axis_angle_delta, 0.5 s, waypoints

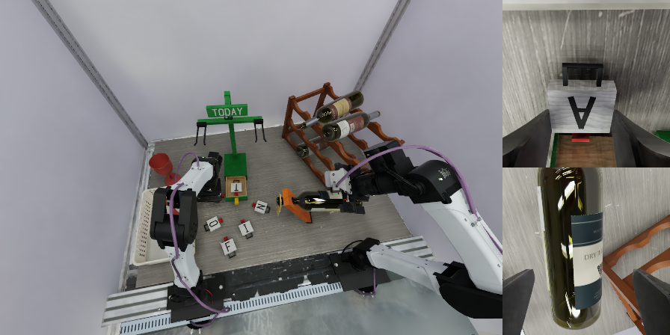R 186 -210 263, 32 47 -82, 95 -18 26, 87. L 355 211 27, 2 25 -97, 100 -2 2, 49. Camera -27 107 824, 53 -8 -84, -17 -99 -1

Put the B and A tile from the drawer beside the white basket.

right position: 0.0 0.0 0.0; rotation: 0.14 0.78 -0.61 0.1; gripper: 8.8
left position: -0.3 0.3 -0.8; rotation: -0.30 0.33 0.90 1.5; gripper: 4.2
